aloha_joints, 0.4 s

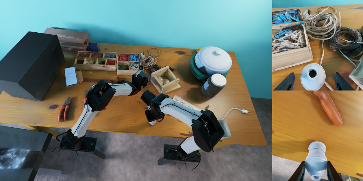R joints 46 88 56 -57 0 22, 180 -128 71, 1 1 -100, 39 -92 0, 38. L joints -42 137 91 12 -29 -19, 510 -33 46, 86 -11 -49, -13 -99 -1, 68. Camera -133 -33 935, 50 3 -86, 8 -100 2
[-0.730, 2.400, 1.589, 0.203, -0.513, -0.330, 0.72, 0.796, 1.543, 0.978, -0.991, 0.008, 0.387, 0.40]

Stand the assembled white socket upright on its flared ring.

[-0.717, 2.443, 1.637, 0.206, -0.490, -0.315, 0.71, 0.798, 1.567, 0.942, -0.938, 0.002, 0.384, 0.34]
